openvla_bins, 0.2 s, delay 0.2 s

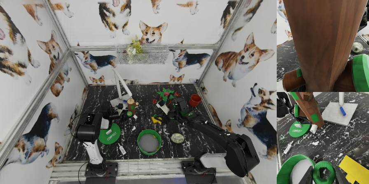R 127 166 813, -77 16 62, 49 -46 74, 36. L -53 151 879, 97 -15 21, 25 72 -64, 51. Camera 893, -1 -66 -75

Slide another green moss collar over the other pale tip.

109 104 125 125 108 140 80 128 128 128 128 128 128 112
